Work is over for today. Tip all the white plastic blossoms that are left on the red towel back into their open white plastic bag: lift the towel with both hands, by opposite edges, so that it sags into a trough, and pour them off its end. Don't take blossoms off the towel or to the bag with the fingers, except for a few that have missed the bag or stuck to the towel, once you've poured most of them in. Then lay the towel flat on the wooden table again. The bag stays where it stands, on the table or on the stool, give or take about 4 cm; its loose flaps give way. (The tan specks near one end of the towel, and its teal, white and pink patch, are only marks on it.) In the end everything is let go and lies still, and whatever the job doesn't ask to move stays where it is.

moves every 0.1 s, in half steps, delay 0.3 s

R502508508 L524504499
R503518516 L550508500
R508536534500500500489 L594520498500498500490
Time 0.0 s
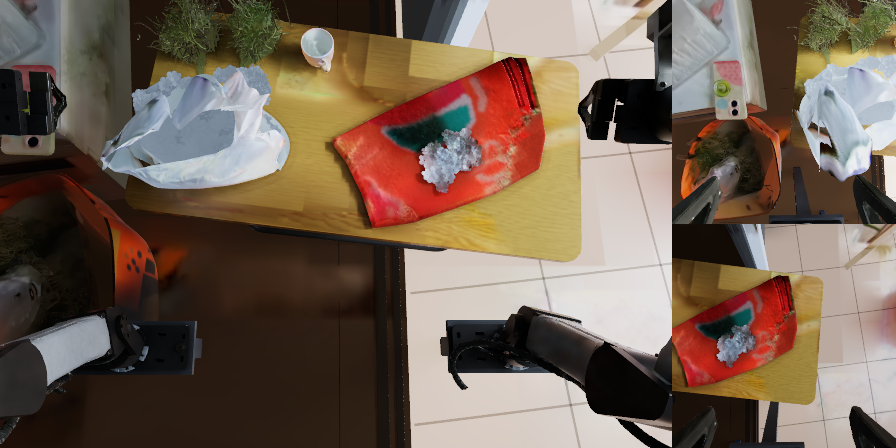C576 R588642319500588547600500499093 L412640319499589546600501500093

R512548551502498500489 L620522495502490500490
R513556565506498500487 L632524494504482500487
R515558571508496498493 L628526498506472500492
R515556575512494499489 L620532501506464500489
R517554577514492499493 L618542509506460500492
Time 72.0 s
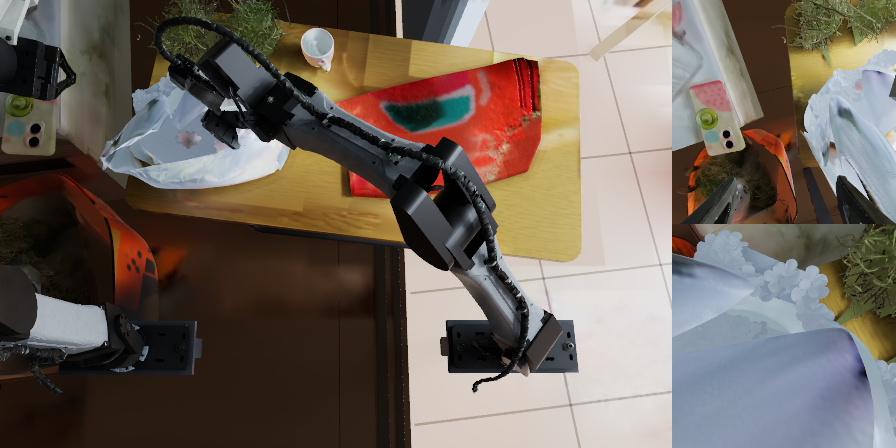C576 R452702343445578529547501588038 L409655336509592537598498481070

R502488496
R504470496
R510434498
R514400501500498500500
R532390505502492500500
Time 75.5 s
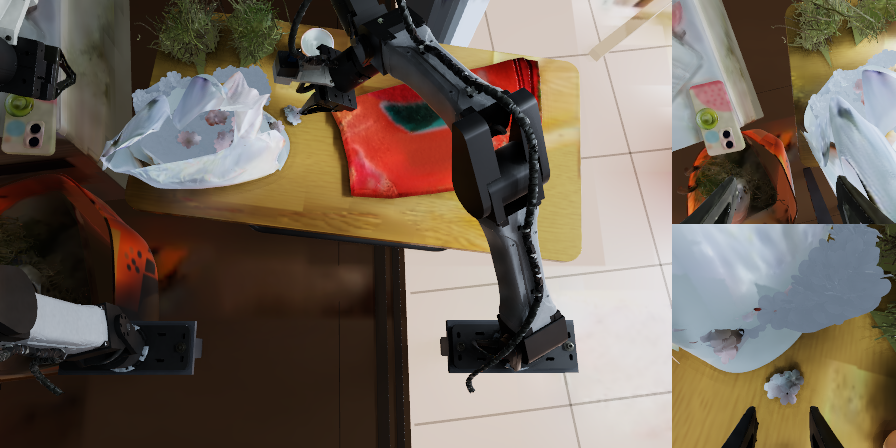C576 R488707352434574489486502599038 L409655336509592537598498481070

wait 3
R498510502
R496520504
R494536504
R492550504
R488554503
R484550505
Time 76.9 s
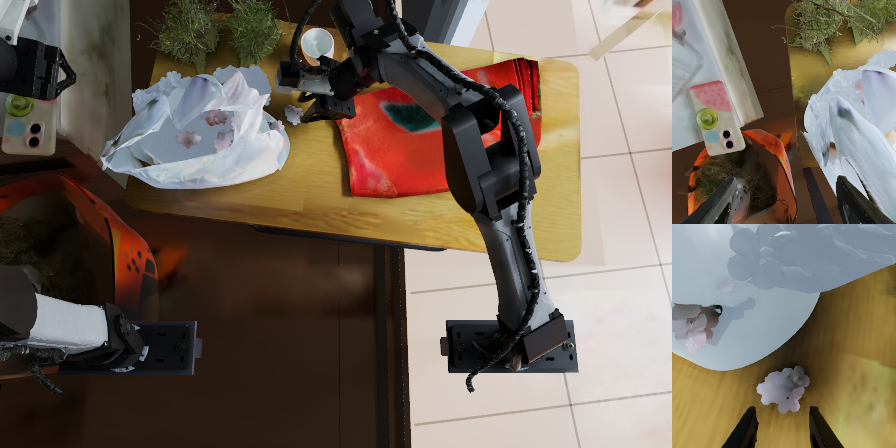C576 R488716353434575488486503599038 L409655336509592537598498481070

R486510497
R488510497
R490510498
R490510498
R492510498
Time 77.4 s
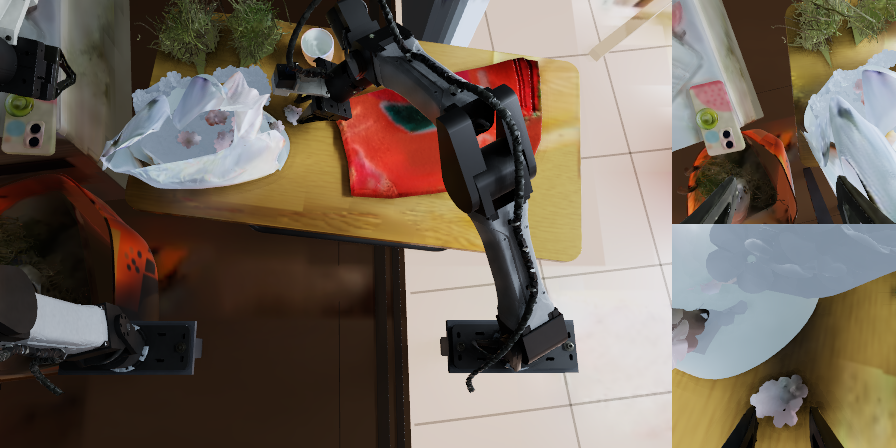C576 R486718353434574489486502599038 L409655336509592537598498481070

R496508498
R500504500
R502504500
R502504500
R502504500
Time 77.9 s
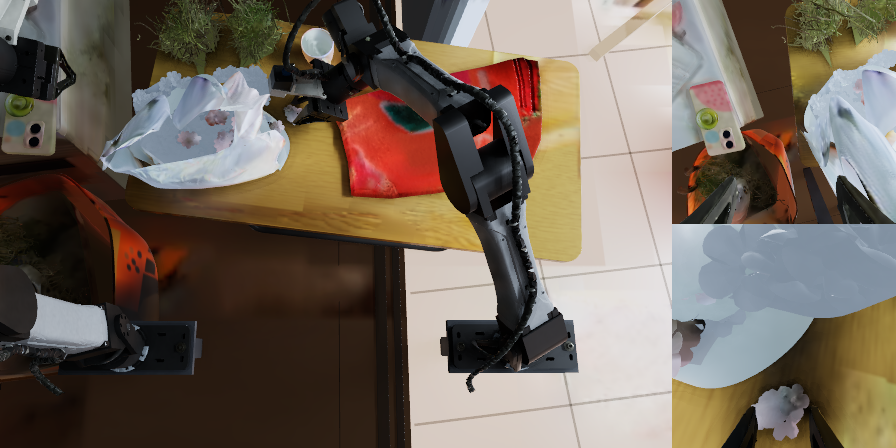C576 R485718353433574489486502599038 L409655336509592537598498481070

R502504500
R502504500
R502504500
R502504500
R502504500
R502504500
R502504500
R502504500
R502504500500500498495
R502504498500500498495
R502502498500500498494
R502504498500500498494
R502502498500500498494
R502502498500500498494
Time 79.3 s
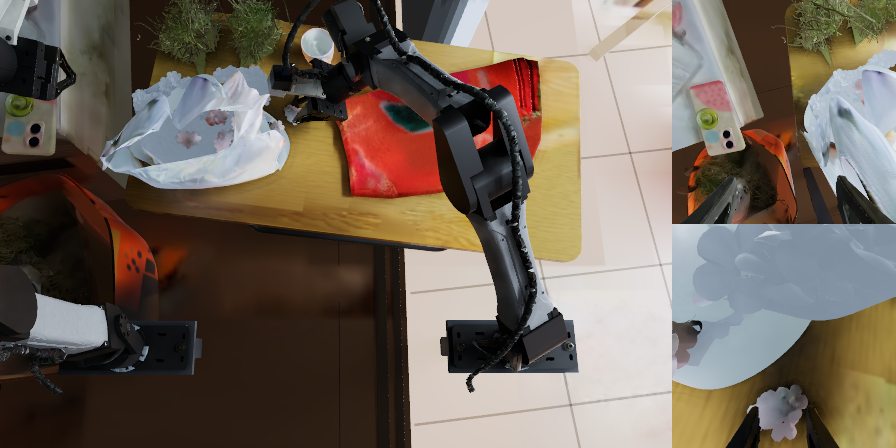C576 R485718353433574490486502599033 L409655336509592537598498481070

R502502498500500500494
R502502498500500500494
R502502498500500500494
R502502498500500500494
R502502498500500498494
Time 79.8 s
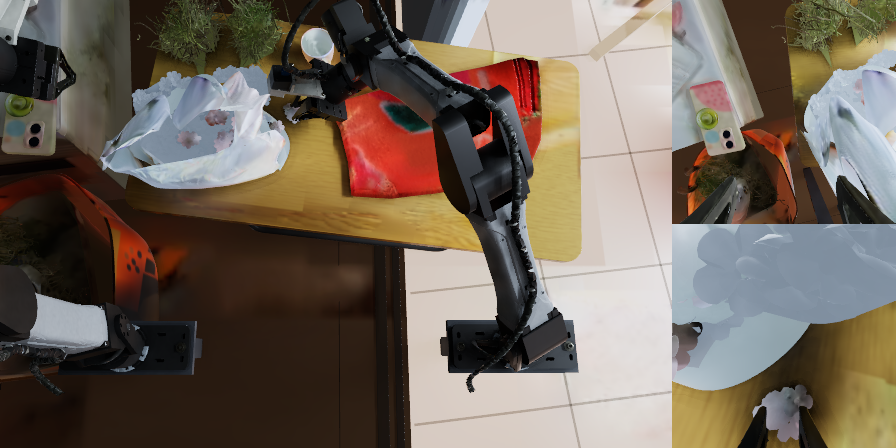C576 R484718353433574490486502599022 L409655336509592537598498481070

R504502498500500498494
R504502498500500498495
R504502498500500498495
R504502498500500498507
R504502498
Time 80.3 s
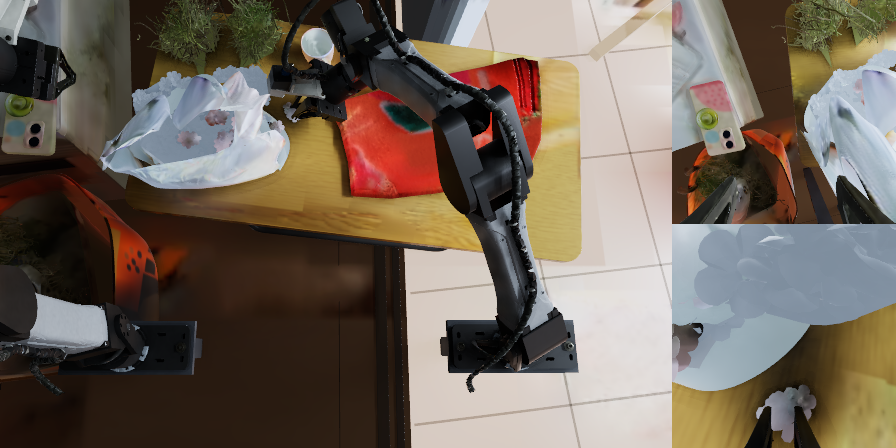C576 R484718353433574489486502599017 L409655336509592537598498481070

hold
R504502498
R504502498
R504502498
R504502498
hold
R504490500
R506478500
R510444500500502498500
R514410505500504500500
R518374507502506502500
R516340511504508506500
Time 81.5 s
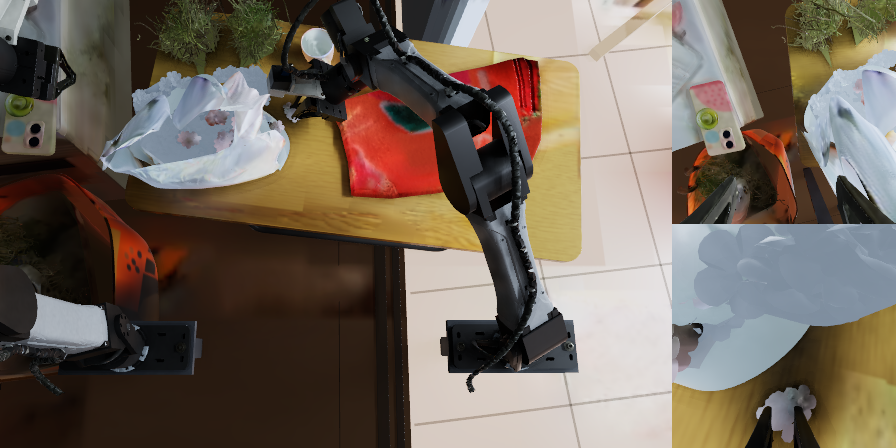C576 R484718353434574490486502599017 L409655336509592537598498481070

R501316514510512510500
R495310514511518513500
R486332505508526510500
R476354499506534508500
R458374494506540508500
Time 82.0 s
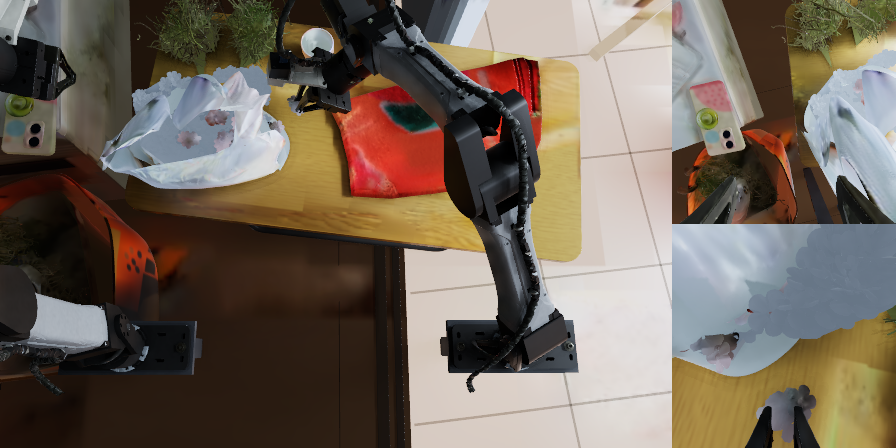C576 R487707352438578490491505599017 L409655336509592537598498481070

R442384489506546508500
R428396489508548510500
R420406494509548512500
R408420498511546513500
R400428499511546515500
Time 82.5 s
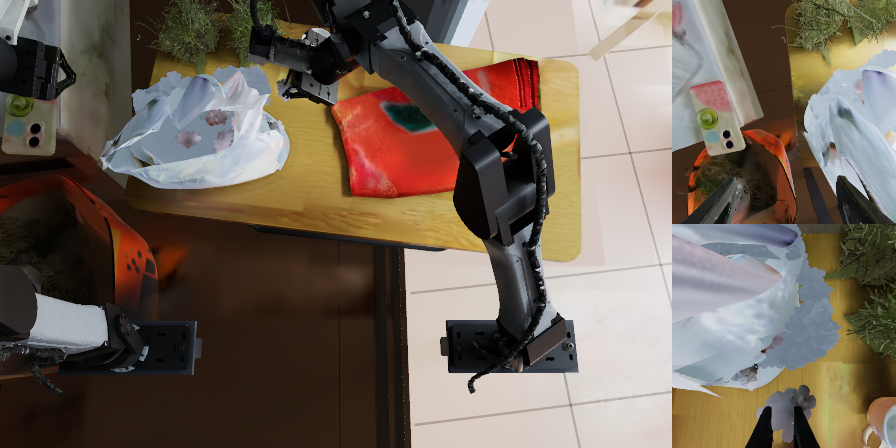C576 R482692349442581503512506599017 L409655336509592537598498481070

R394436505513540517500
R391458509513538517500
R411496512509532514500
R429518513505526512500
R449526520505518514500
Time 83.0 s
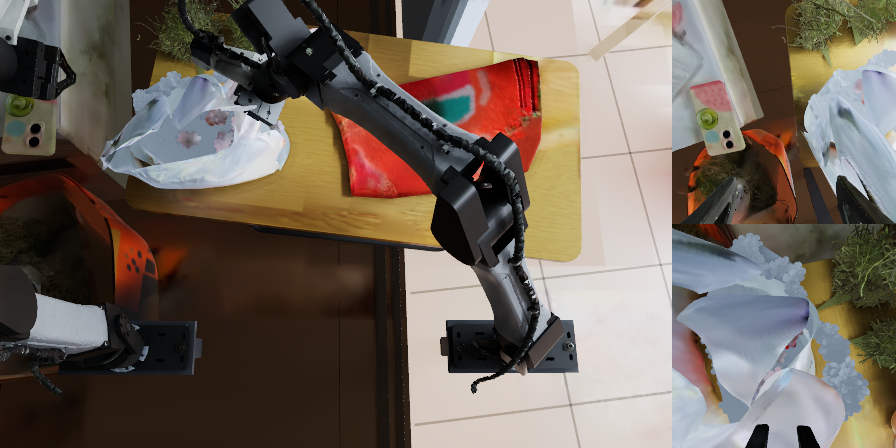C576 R462687343446582520537502593017 L409655336509592537598498481070

R455526526509512518500
R461516526511508521500
R463512520509504518500
R463496518509500520500
R467492515507498518500
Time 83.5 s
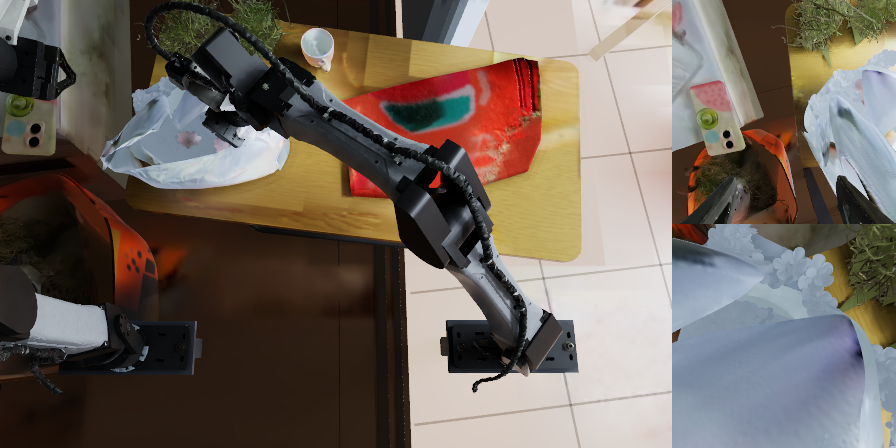C576 R455700341451584524546502589017 L409655336509592537598498481070

R475492511505498514500
R480492507503498512500
R484492505502498510500
R484492503502498508500
R486492501502498508500
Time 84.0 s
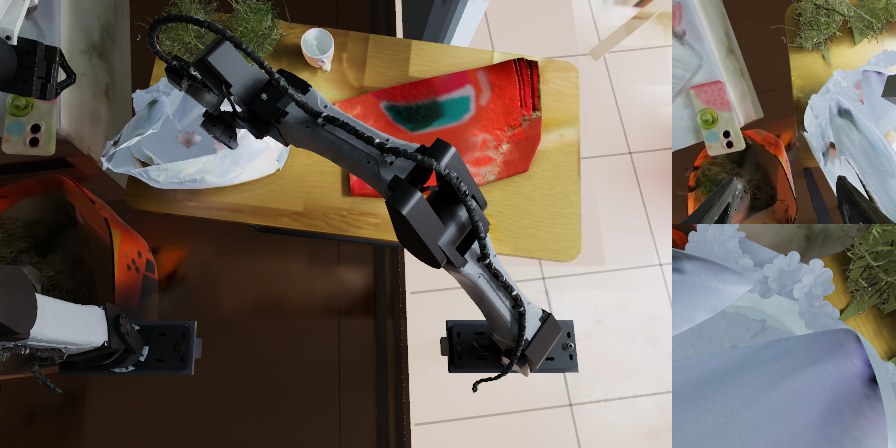C576 R452703343448581528548500588017 L409655336509592537598498481070

R486492501502498508500
R488492501500498508500
R490490502500498506500
R492492502
R494492500
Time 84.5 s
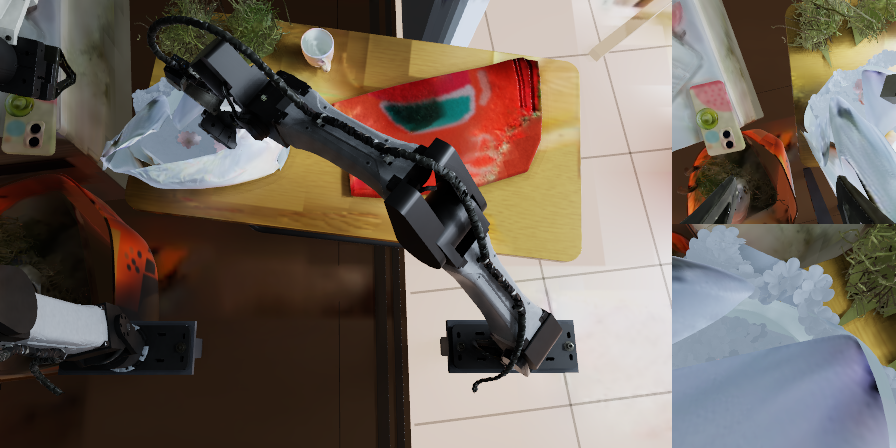C576 R451703344447580529548500588017 L409655336509592537598498481070

R496492500
R496492500
R498492500
R498492502
R498492502
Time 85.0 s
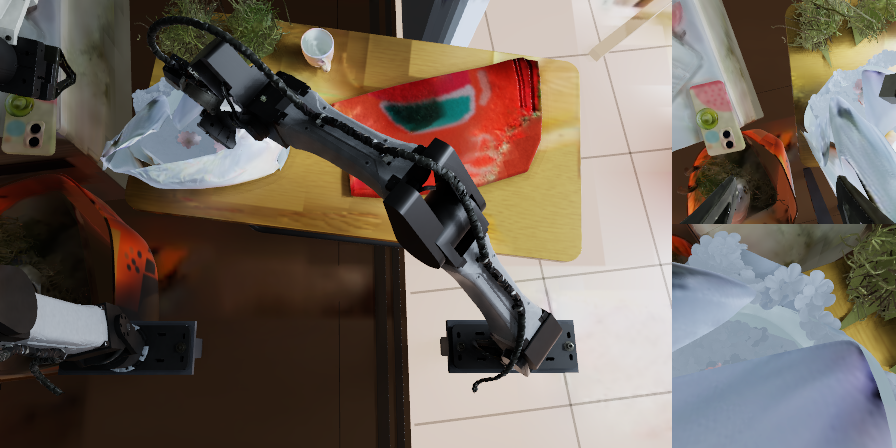C576 R451703344446579529548501588017 L409655336509592537598498481070

R500492502
R500492504
R500492502
R502492504
R502496502
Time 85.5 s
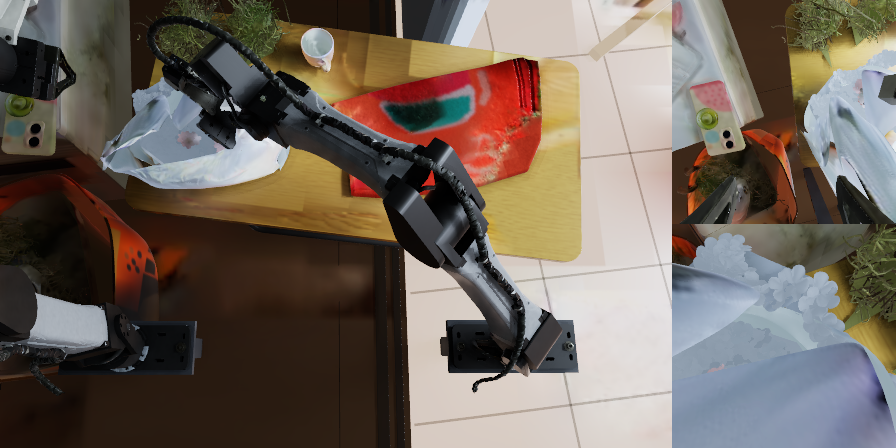C576 R450703343445579528547501588017 L409655336509592537598498481070

R502496502
R502496502
R502496502
R502496502
R500496502
R500496500502500500520
R500496500502500500520
R500496502502500500511
R502496502
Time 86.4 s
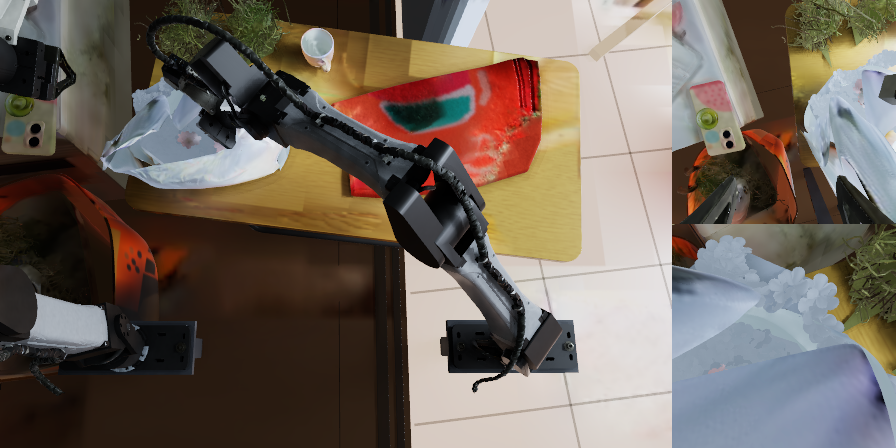C576 R450703343445579528547502588020 L409655336509592537598498481070

R502496502
hold
R504474502
R506452500
R516406501
R524368501502502502500
R554358496500510500500
R586362496498518500500
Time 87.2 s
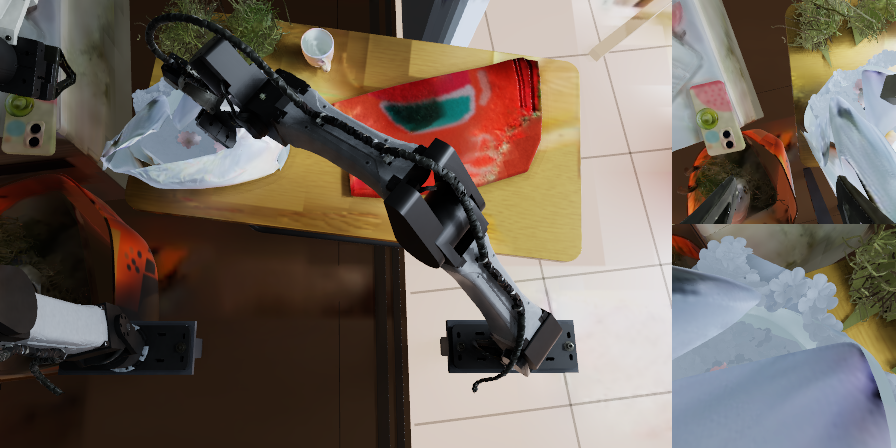C576 R450701343446579527547502588036 L409655336509592537598498481070

R624388494494526496510
R646418493492534494510
R657448491488538491511
R655460491488540491506
R651464487490540494509
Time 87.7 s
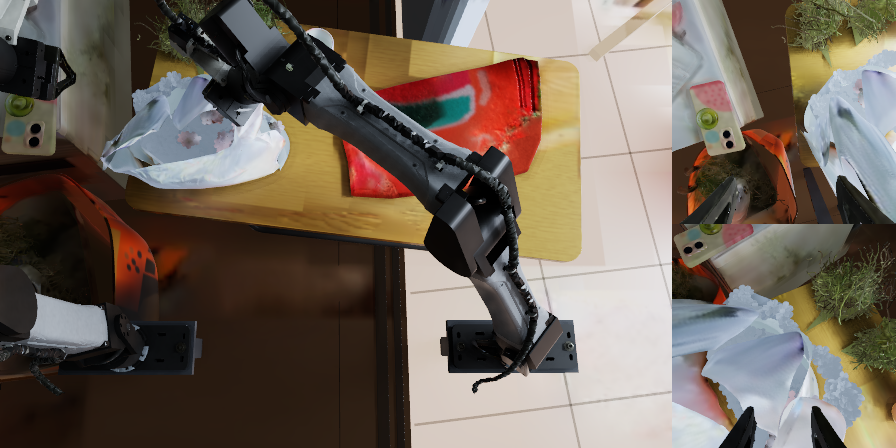C576 R462678343447579532553502585042 L409655336509592537598498481070

R651466485492540494506
R653468479492540494509
R653470479492540494506
R655476475492542494509
R655482473490540494506
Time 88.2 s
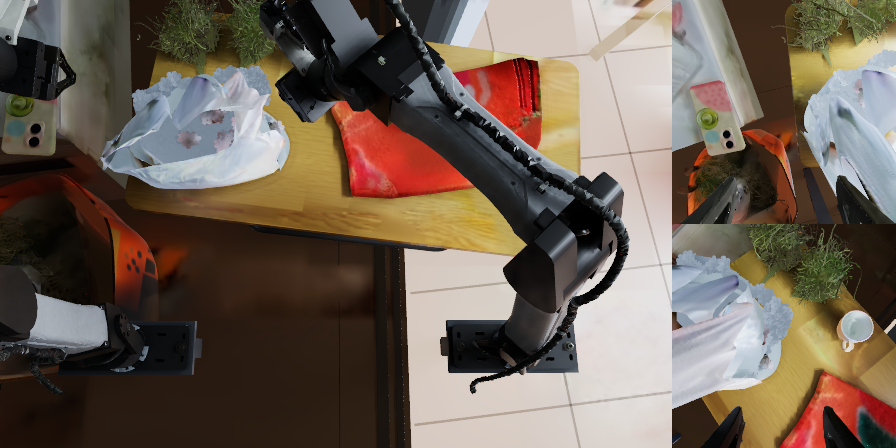C576 R492670341459583538572504569058 L409655336509592537598498481070

R655484471490540492509
R655486471488540491506
R656488469488538491509
R654490465486538491507
R640494464486534491508
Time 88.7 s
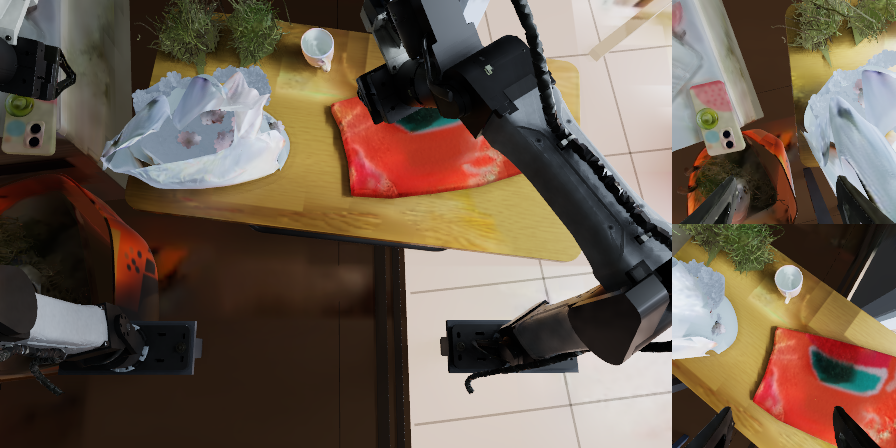C576 R522663338472585544588504548072 L409655336509592537598498481070

R622496463488528491505
R588502468488520493500
R561506471490512494500
R533508477492504496500
R517508483494500496500
